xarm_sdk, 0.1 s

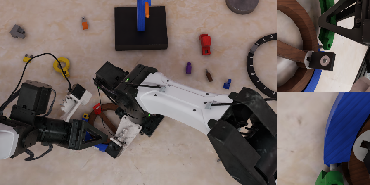R 249 -9 24, 2 -6 -100, 59 81 -4, 17. L 203 95 59, 0 -86 -51, -28 -49 82, 30. Camera -6 -1 845, 39 0 -92, 0 -100 0
right.set_servo_cartesian([249.1, -9.2, 24.4, -177.9, 2.8, 144.2])
right.set_gripper_position(153)
left.set_servo_cartesian([203.2, 95.1, 59.0, 121.8, -14.3, -8.4])
left.set_gripper_position(275)

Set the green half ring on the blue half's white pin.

right.set_servo_cartesian([247.8, -8.4, 22.7, -178.0, 2.7, 144.4])
right.set_gripper_position(16)
left.set_servo_cartesian([203.3, 95.2, 58.9, 121.7, -14.2, -8.3])
left.set_gripper_position(273)
